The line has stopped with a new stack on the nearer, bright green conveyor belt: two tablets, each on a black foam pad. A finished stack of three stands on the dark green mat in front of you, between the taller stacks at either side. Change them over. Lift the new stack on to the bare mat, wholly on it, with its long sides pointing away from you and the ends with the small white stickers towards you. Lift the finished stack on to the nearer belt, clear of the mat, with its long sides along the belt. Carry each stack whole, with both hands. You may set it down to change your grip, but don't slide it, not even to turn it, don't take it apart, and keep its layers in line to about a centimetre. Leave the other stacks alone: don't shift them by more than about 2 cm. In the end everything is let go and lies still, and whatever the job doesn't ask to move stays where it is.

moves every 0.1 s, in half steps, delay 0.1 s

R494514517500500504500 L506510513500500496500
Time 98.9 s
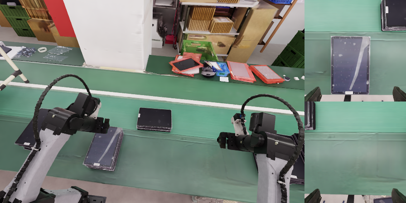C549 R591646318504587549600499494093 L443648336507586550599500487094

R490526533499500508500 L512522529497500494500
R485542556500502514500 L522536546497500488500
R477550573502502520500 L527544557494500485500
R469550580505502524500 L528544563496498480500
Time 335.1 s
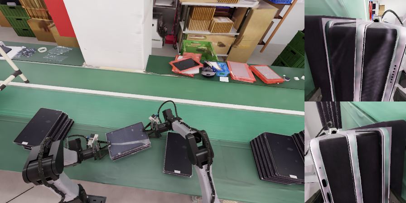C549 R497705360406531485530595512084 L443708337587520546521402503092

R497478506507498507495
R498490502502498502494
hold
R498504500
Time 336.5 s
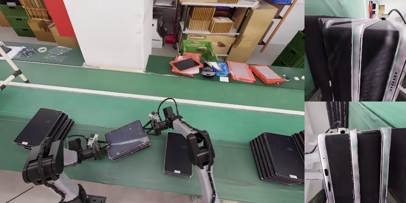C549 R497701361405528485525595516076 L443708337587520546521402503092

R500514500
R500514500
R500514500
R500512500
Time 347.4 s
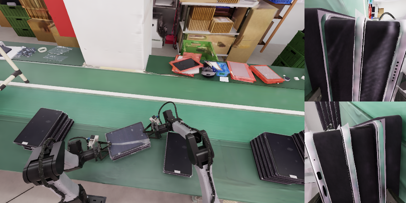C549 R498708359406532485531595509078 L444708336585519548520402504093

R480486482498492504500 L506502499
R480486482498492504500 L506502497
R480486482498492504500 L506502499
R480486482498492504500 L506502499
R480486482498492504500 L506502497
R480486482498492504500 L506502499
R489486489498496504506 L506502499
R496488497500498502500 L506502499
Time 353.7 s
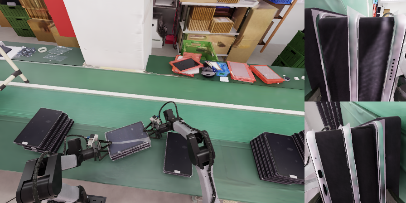C549 R498705358406531484531595502078 L445703334584526547524403510094

R447426478517474538500 L526418535539526487500
R446432486519476538500 L525420543537526488500
R445428493520476536500 L526420551535528488500
R445426495522478536500 L528422551535528488500
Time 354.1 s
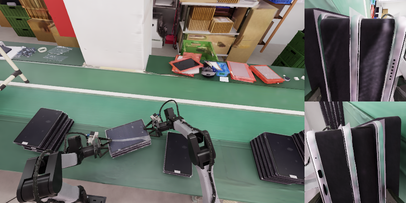C549 R499702362405530488529596506078 L445700339584524548523403507094

R447422492524480531500 L532424550533528488500
R448422488524482529500 L536428544531528488500
R448424490523486525500 L537434542527530489500
R449426492525488521500 L539436540525530489500
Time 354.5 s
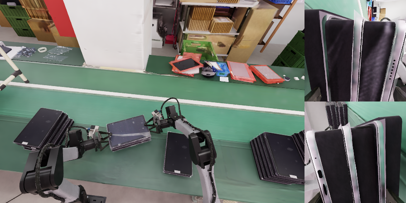C549 R500700367404527493527596509077 L445697348585522548524403502094

R447422492526490519500 L543440537523530487500
R445418493528490519500 L546442535519530488500
R445418495530490517500 L548446532517530488500
R445414499534492516500 L550446530515530488500
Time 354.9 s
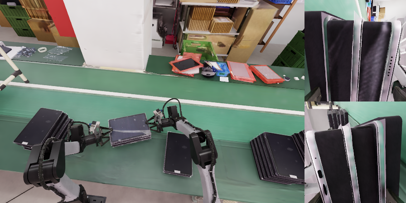C549 R501700370404527498526596506077 L445697354586521547523403502094

R444412501536492516500 L552448528512530486500
R442412501536492516500 L553452526510532487500
R442412505538494516500 L557452525510532487500
R442412507538494516500 L561452525510532487500
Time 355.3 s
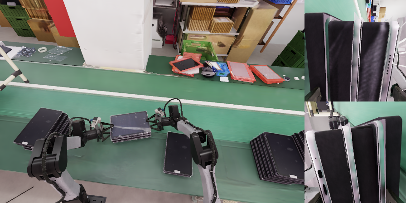C549 R502700374404527505527596503077 L445696362586522546523403503094

R445418509540494515500 L563454523512532486500
R443422511540494515500 L565454522512534484500
R440422505542492515500 L563454508510532485500
R440428505542490515500 L565454504510532485500
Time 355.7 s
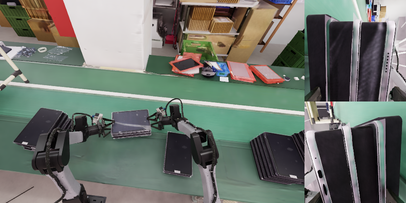C549 R503700377404527510528596500077 L445696368587522545524403502094

R438434505542490515500 L566454500510532485500
R439438509542490513500 L569454502510534485500
R438440507542488513500 L568454496510534485500
R438442507542488513500 L570456494510534485500
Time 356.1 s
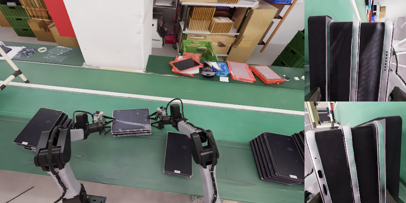C549 R503700379405528513528596498077 L446696371587522545524403501094

R437444510544488513500 L569456492508534485500
R437444512544488515500 L570456496508534485500
R435442514546488515500 L572454493510534485500
R435438514548486514500 L571456489510534485500
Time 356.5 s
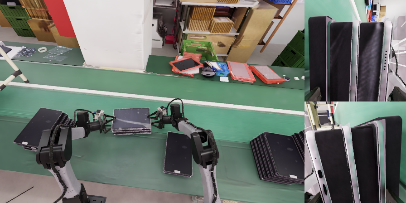C549 R504700380405528515527596497077 L446696374587522544524403501094

R435438510548484514500 L571456483508534485500
R432438508548484514500 L570456481508534485500
R432434508548484514500 L570454479510532485500
R432434508548484514500 L570452479510532487500
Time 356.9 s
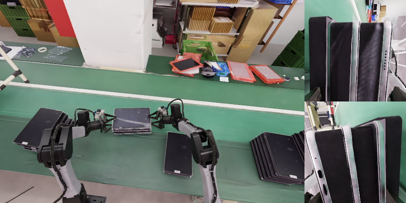C549 R504700380405528516527596496077 L446696375587522544524403502094

R432434506548484514500 L570454477510532487500
R432434506550484514500 L570454477512534486500
R432432506550484514500 L570452477512534484500
R432432506550484514500 L568452478512534484500
R434442508548490512500 L572456479516542482500
R436452508548496510500 L574458481522550479500
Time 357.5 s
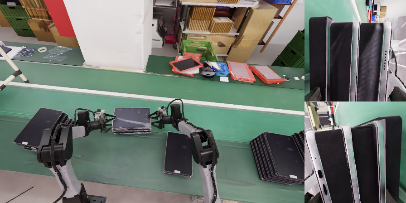C549 R504700381405528516527596496077 L446696375587522544524403502094

R436448520548496512500 L577460491520546481500
R437442528548496512500 L578460493516544482500
R436434536550496512500 L580456498512540482500
R437426544552496514500 L582456508512538484500
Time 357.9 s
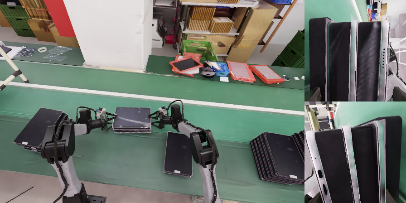C549 R505703382406529520528596494077 L447699380588523542525403500094

R438422550554496514500 L586454512512538484500
R440420552554496514500 L590454513510538485500
R439426548552496512500 L592456511506536483500
R439432546548496510500 L594458509504536483500
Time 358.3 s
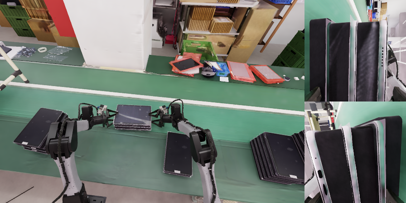C549 R506703388407528524527596492077 L448699388588522541525403498094

R436432534548494510500 L592460495502536482500
R435434532545492509500 L592458491502536482500
R435434530545492509500 L593458489504536483500
R435434532545490509500 L596454490506536483500
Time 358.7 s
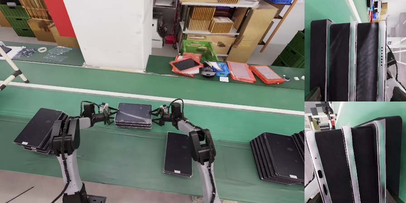C549 R506705391408529526527596490077 L448701392588523541525403500094

R437432528545490509500 L595452485506536483500
R434430524547490508500 L597450482506538483500
R434430524547488508500 L596450480508538483500
R433430526549488508500 L597450484508538483500
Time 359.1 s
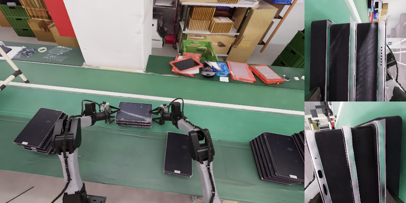C549 R507705393408529527527596489077 L449702395588523541525403500094

R432430520549486508500 L596448478510538483500
R431428516551486508500 L598448474508538483500
R431426514552486510500 L598448474508538483500
R431426514554484510500 L597446472508538483500
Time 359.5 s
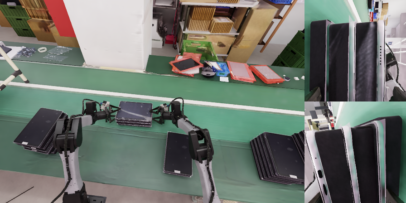C549 R507706395408530527527595488077 L449702397588523541526403500094

R431426512554484510500 L595446470510538483500
R431424508554484510500 L595446468508538483500
R430424506554484510500 L595446466508538483500
R430424506554484510500 L597446466508538483500
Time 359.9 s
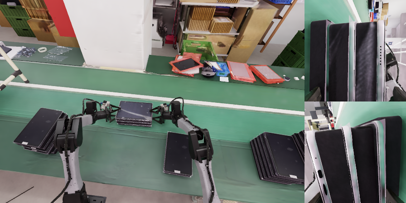C549 R507706396408529527527595488077 L449702397588524541526403500094

R430424506554484510500 L597446466510538483500
R430424506554484510500 L595446466510538483500
R430424506554484510500 L595446466510538483500
R426426507558484509500 L598444464516540480500
R422426507561484509500 L600442464520542479500
R423428511565484508500 L600450460519544478500
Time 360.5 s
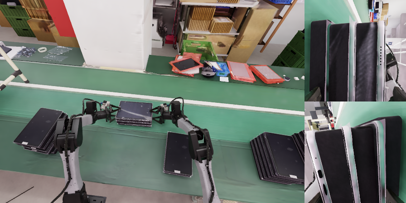C549 R507706396408529527527595488077 L449702398588523541525403500094

R421428514569484506500 L599458452517546478500
R421430514569484508500 L596464448513546476500
R421430516567486508500 L596468442511548474500
R421432514563486508500 L596468440509548475500
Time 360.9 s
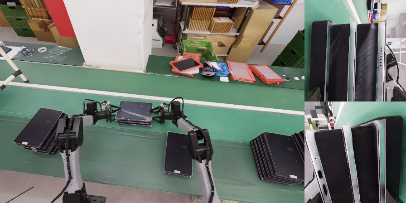C549 R507708396408530527528596492077 L449704399588522542525403499094

R419430514563486506500 L596466440509548475500
R421436514561486507500 L596468440507548475500
R421450512559488505500 L596476440503546477500
R421448512557488505500 L598476440503548477500
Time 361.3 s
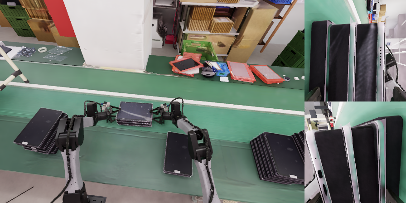C549 R507709396408530527528596492077 L449705398588520542523403498094

R425458511555488505500 L594482442502544480500
R427464513553490504500 L592488443500542480500
R429470513553490502500 L590492445498540482500
R431474512551490502500 L590496445498540482500
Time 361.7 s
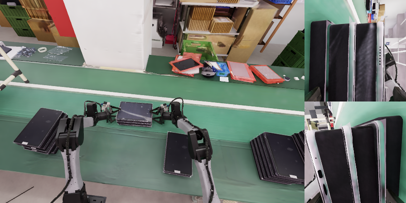C549 R507709396408530527528596492077 L449705398588520542523403498094

R433480512548492500500 L588498447496538484500
R433484512548492500500 L588504445494538485500
R433490512546492500500 L588506445492538485500
R435492510546492498500 L588508445492536485500
R435492512546492498500 L588508445492536485500
R433492510546492498500 L588508445492536483500
R435492512546492498500 L588508445492536483500
R435492512546492498500 L588508447492536485500
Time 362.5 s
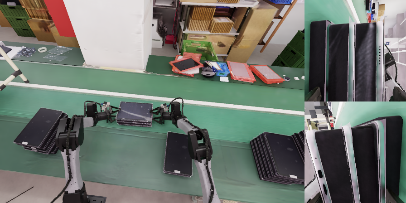C549 R507709396408530527528596492077 L449705398589519542523403497094

R433492510546492498500 L588508447492538485500
R433492510546492498500 L588508447492538485500
R433492510546492498500 L588508447490536485500
R435492512546492498500 L588508447490536485500
R456512517536498496500 L568516460491526489500
R477534523527506491500 L547524472489516493500
R481536522525506489500 L545524472489516493500
R501556528516512486500 L526530485490506499500
R522578534508520481500 L508538497488496503500
R524580533506520481500 L504540498488494503500
R544566545508526479500 L485542508491488507500
R565552559509532477500 L466544520493480511500
R559560553509530477500 L472544517491482509500
R552570548507528477500 L481542512491484509500
R532558534506520483500 L493534507493490507500
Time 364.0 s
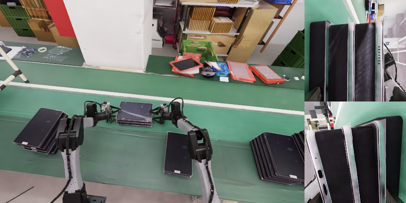C549 R507709396408530527528596492077 L449705398589519542523403497094

R523548527505516487500 L500528502493494505500
R517542522503512490500 L502524500494496503500
R514538518503512492500 L502522500494496503500
R514538518503512492500 L500522500494496503500
R514538518503512492500 L500522500494496503500
R514540518503512492500 L500522500494496503500
R514540518503512492500 L500522500494496503500
R514538518503512490500 L500522500494496503500
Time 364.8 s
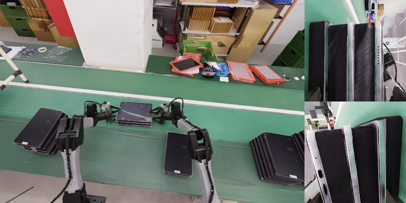C549 R507709396408529527528596492077 L449705398589519542522403496094

R514538518503512490500 L500522500494496503500
R514538518501512490500 L500520500494496503500
R514536518501510490500 L500520500494496503500
R514536518503510490500 L500520500494496503500
R512534517501510492500 L500520500494496503500
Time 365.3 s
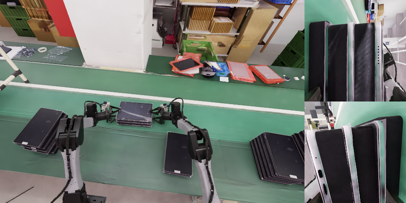C549 R507709396408529527528596492077 L449705398589519542523403496093

R509526511501508494516 L502516498494498501500
R507518507502504496516 L502512498
R504512502498502498510 L502506498496500500500
R499506492492498501500 L502504496
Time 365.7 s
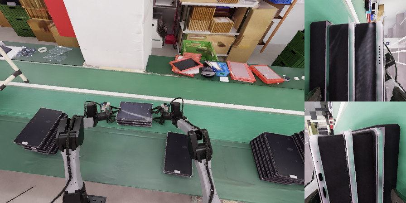C549 R508709398409530530530595496092 L449705398588519543523403496093

R497500490490498503500 L502502496498502498500
R496496486489496505500 L503500496
R496490484489494505500 L503498494500504498500
R498490484487494506500 L503498494
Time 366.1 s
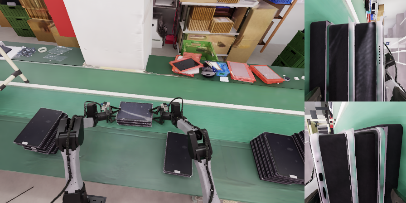C549 R507709398409529530530595497092 L449705398588519543523403496093

R498490486487496506500 L503498494
R499492488489498505500 L503498494
R501492490488498503500 L503498494
R501492490488498503500 L503498494
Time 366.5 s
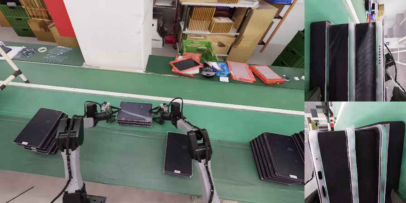C549 R507709397409529529529596497092 L449705398588519543523403496093

R501488492488498503500 L503498496
R501488494488498503500 L503498496
R501488494490498503500 L502498496
R501488494492498503500 L502498496
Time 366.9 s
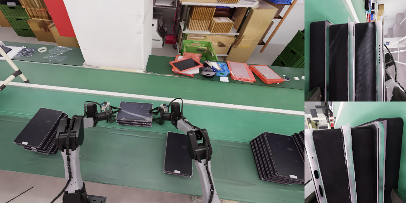C549 R507710396408529527528596494092 L449705398588519543523403495093

R502486498 L503498496
R500486502 L502498496
R500484504 L502498496
R501484506 L502498496
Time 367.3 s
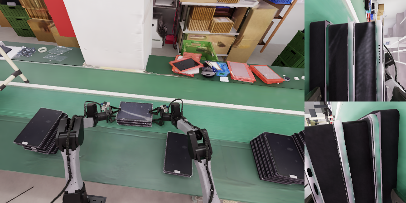C549 R507710395408529526528596490092 L449705398589519542523403495093

R501484506 L502498496
R501484506506502501500 L502498496
R501486506506502501500 L502498496
R501486506506502499500 L502498496
R501486506506500499500 L502498498
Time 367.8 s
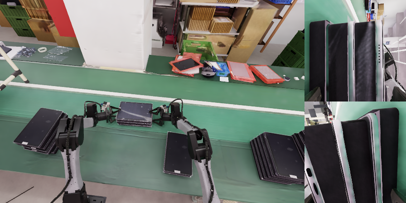C549 R507710395408529525528596489092 L449705398589519542523403495093

R501486506506500499500
R501486506506500499500
R501490506
R500492504
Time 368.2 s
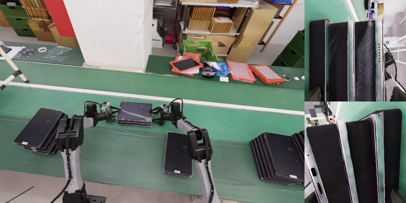C549 R507709395408529526528596490092 L449705398589519542523403495093

R500496502
hold
hold
R500504502
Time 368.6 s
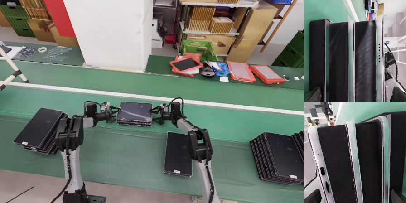C549 R507708396408529526528596492092 L449705398589519542522403496093

R500506500
R500506500
R508502499 L475496509504494503500
R516496498 L448494518509486507500
R524494497 L423484509507476511500
R528494495 L400476506510464517500
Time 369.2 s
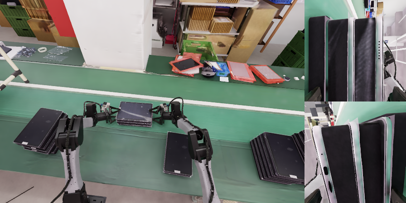C549 R507707396408529526528596493092 L448705397590518540520402497093

R527496493 L400474510512460519500
R531494492 L407458499517452520500
R533494490494500503500 L418452486517448522500
R526504485490498501500 L429456480515446522500
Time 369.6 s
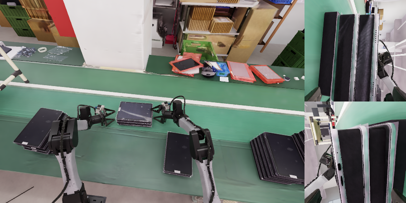C549 R510703397408528528528596497092 L441704390587520546520402504093

R522520481488498499500 L437454494517444522500
R518528480486498500500 L446458501519444522500
R516530480484498500500 L453464498518442518500
R518528480484498500500 L457464497518442518500
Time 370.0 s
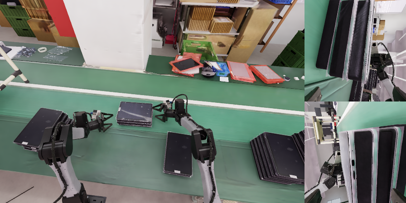C549 R512701397408526528527596499092 L440700378578524557521403511093

R518524482484500500500 L478462499518436516500
R518522484484500500500 L496458498518432516500
R516522484484500500500 L498458504520432514500
R514526482484498500500 L501458522522428512500
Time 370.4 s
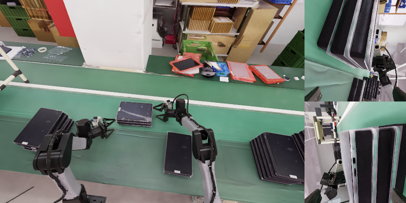C549 R513699397408526528527596499092 L449700368570528566522404518093

R512528482484498500500 L500460536523424507500
R512528482486498500500 L501462542521424506500
R510526485486500500500 L504464546520424502500
R510526485486500500500 L499462555520424500500
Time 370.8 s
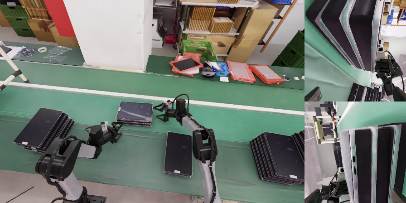C549 R514700396407526527527596498092 L461702366560532574522405523093

R510526485486500500500 L493466555520426500500
R508524487486500500500 L485476558518430498500
R507520491490500499500 L473480564516432498500
R503512496494500499500 L465472565518436498500
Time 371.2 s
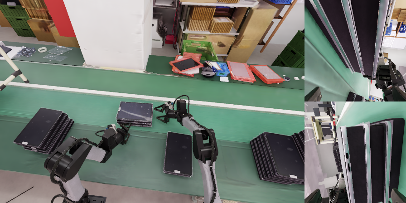C549 R515702395408528526527596494092 L473703366549533581519406527093

R500508496 L461468559518442498500
R498504498 L456468554518448500500
L453472548518452500500
L455476544516458502500
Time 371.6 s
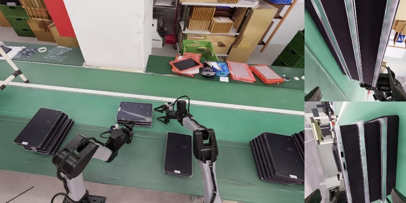C549 R515703395408528526527596492092 L477704369540532586515405529093

L457478541516460502500
L459474541516462502500
L459476541516464502500
L456476540514466502500
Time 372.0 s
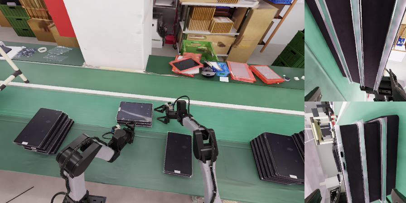C549 R515703395408529526527596492092 L479705370538533587514405530093

L450476538514466502500
L448474536515466504500
L448476535515466504500
L448476535515468504500
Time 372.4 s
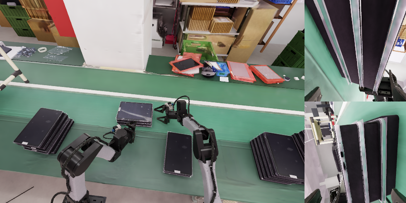C549 R515703395408528526527596492092 L480705371537533587513405530093

L448476535515468504500
L451476532515470504500
L457478525513474505500
L462482521510478503500
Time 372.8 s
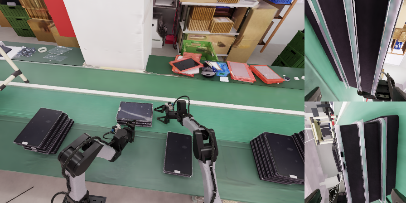C549 R515703395408528526527596492092 L478703373532530590511405528093

L468488516508482503500
L477494511504486503500
L485500506502492504500
L492502501
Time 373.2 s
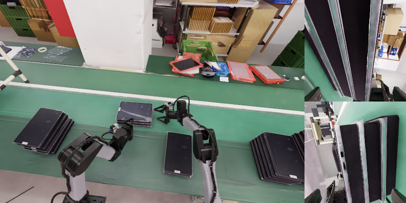C549 R515703395408528526527596492092 L475701375525527593510404525093

hold
hold
L502504498
L502504498
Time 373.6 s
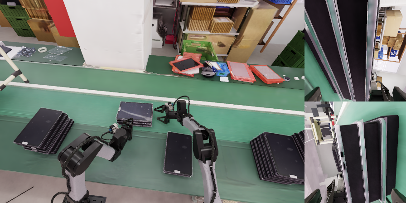C549 R515702395408528526527596492092 L474702375524527593511404525093

L502504498
L502504498
L502504498
L502504498
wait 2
L503502512
L505502522
L506500530
L505498524
L504502518
L506506515
